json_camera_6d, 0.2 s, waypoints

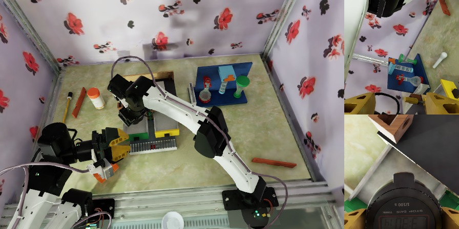R -151 4 831, -22 29 93, 70 -61 36, 58. L -139 85 620, 95 -16 26, -2 80 60, 43. Camera 841, -2 -52 -85
{"right": {"position": [-0.151, 0.004, 0.831], "rotation": [-0.673, -0.736, 0.070, 0.705, -0.611, 0.361], "gripper": 0.058}, "left": {"position": [-0.139, 0.085, 0.620], "rotation": [0.302, 0.573, -0.762, -0.024, 0.803, 0.595], "gripper": 0.043}}

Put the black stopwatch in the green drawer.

{"right": {"position": [-0.158, 0.021, 0.848], "rotation": [-0.694, -0.716, 0.073, 0.686, -0.629, 0.365], "gripper": 0.018}, "left": {"position": [-0.139, 0.086, 0.620], "rotation": [0.301, 0.572, -0.763, -0.024, 0.804, 0.594], "gripper": 0.044}}
